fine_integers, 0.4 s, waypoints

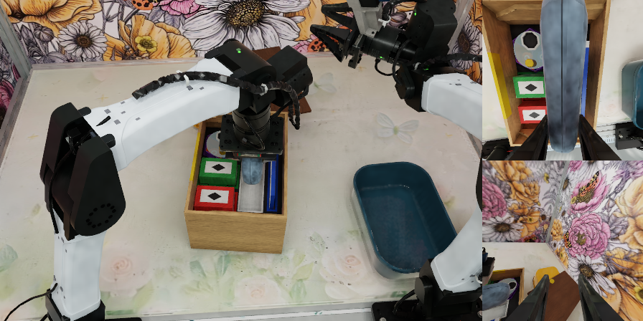R 431 -140 345, 54 84 5, 79 -53 32, 42. L 258 -5 185, 23 -5 -97, -14 -99 2, 38. Camera -240 47 813, 61 -4 -79, -6 -100 0
43060,-14031,34464,-14894,-11575,-18731,4203,25827,-550,18532,30778,-2197,3637,3760

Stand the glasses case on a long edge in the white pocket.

51064,-17001,33722,-15400,-5985,-13955,4156,25116,-463,14777,31114,-2064,2724,0
